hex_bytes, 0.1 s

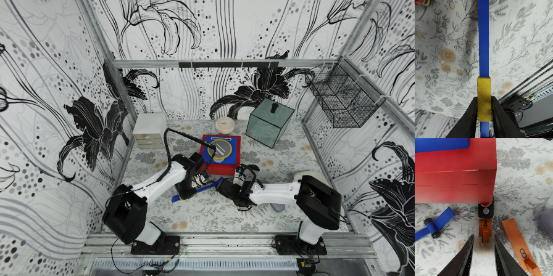R 138 855 381, 8 79 61, 99 0 -13, 36. L -109 801 320, -9 99 -6, 55 0 -84, 20. Camera 901, -1 77 63, 100 1 0

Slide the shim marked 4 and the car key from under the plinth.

7F4802813800800800A178287FF7F97FC7F8805F59
